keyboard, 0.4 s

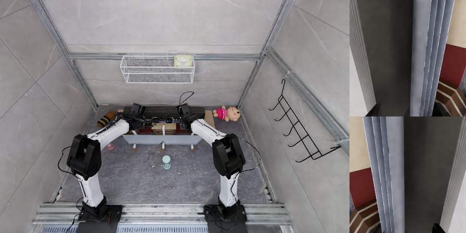R 69 747 615, 1 71 70, 0 -70 71, 48. L -205 746 616, 0 72 70, -1 70 -72, 48. Camera 888, 0 76 65, 100 0 0

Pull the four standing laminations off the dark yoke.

R> d1 f11 w1 k1 x1 L> a1 f11 w1 x1
